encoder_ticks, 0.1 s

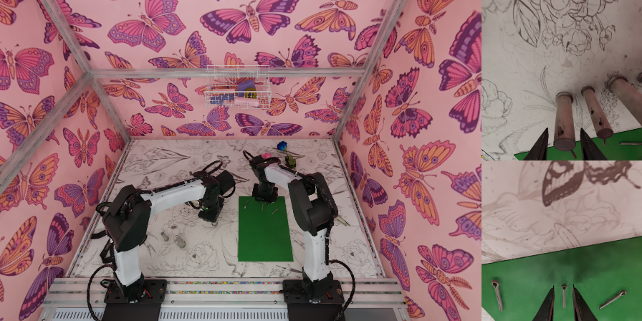R joints 24 116 79 -53 0 35, 339 -155 23, 0 1 -100, -21 -98 -1, 18. L joints -46 111 81 -61 0 -115, 249 52 62, -1 1 -100, 94 -35 -1, 31. Camera -126 -62 882, 63 1 -78, 0 -100 -1
2316,3362,2951,1444,2044,2451,18,1529,3306,2971,1352,2044,744,31

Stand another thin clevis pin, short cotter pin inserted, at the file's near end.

2316,3370,2952,1443,2045,2445,18,1529,3279,2969,1351,2044,744,32
